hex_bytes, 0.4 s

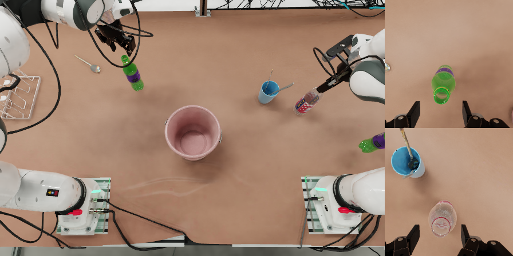R 495 790 434, -7 99 12, 82 -1 57, 64. L -283 744 564, -1 100 0, 94 0 -34, 64. Camera 1027, -1 95 32, 100 2 0

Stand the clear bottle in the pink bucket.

7FF7FE8818008008004707F8800805800800800472
